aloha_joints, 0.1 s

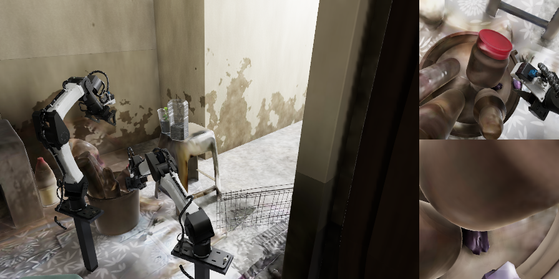R joints 60 158 119 -9 -6 9, 314 279 282, 24 64 -73, 83 -53 -19, 28. L joints 13 76 99 -83 6 11, 275 350 661, 51 2 -86, 2 -100 -1, 94. Camera -665 -637 1107, 84 39 -39, 42 -91 0
[0.235, 1.325, 1.728, -1.447, 0.097, 0.191, 1.00, 1.049, 2.753, 2.085, -0.152, -0.110, 0.158, 0.30]

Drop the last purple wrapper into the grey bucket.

[0.235, 1.325, 1.728, -1.447, 0.097, 0.191, 1.00, 1.059, 2.755, 2.117, -0.113, -0.109, 0.171, 0.24]
